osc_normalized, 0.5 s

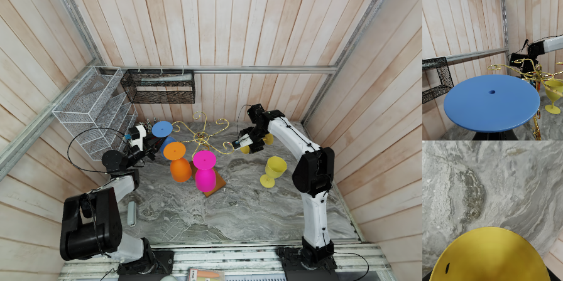R 467 -130 126, 19 21 -96, 88 40 26, 81. L 377 235 316, 55 -81 20, -81 -57 -12, 11. Camera -51 62 801, 63 -1 -77, -2 -100 0

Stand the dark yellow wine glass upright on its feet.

[0.078, -0.114, 0.136, 0.437, -0.053, -0.366, -0.62, 0.000, 0.000, 0.000, 0.000, 0.000, 0.000, 0.88]
